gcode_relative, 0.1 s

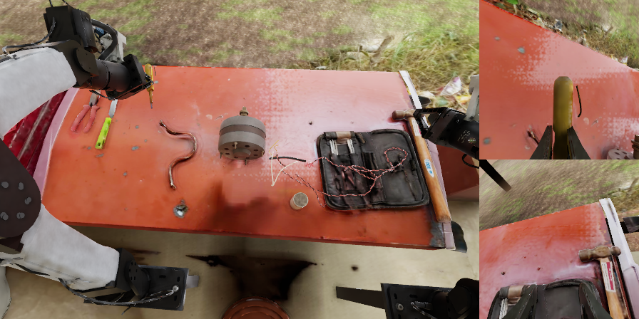R 381 -306 120, 84 23 -50, 5 -94 -35, 44. L 451 348 128, 60 -24 -76, 16 -90 41, 15. Camera 33 71 575, 43 6 -90, 7 -100 -4

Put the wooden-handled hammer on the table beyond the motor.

T1 G91 G1 X-8.2 Y-9.4 Z-5.5 A-3.3 B1.3 C-0.3 S44.1
T2 G91 G1 X-6.5 Y21.4 Z-9.4 A3.9 B4.1 C-2.3 S0.0
